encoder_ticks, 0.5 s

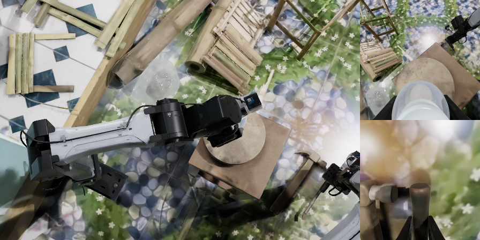R joints -20 157 74 4 0 -6, 373 -443 52, 18 -6 -98, -24 -97 2, 23. L joints -51 87 81 -43 -7 -6, 274 -2 541, 50 -43 -75, -67 -74 -3, 59. Camera 33 27 1363, 21 10 -97, 44 -90 0
1821,3836,2887,2094,2049,1976,23,1465,3034,2968,1558,1971,1979,59

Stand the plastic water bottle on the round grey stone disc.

1816,3899,2904,2116,2042,1976,0,1460,3045,2934,1631,1997,1993,48
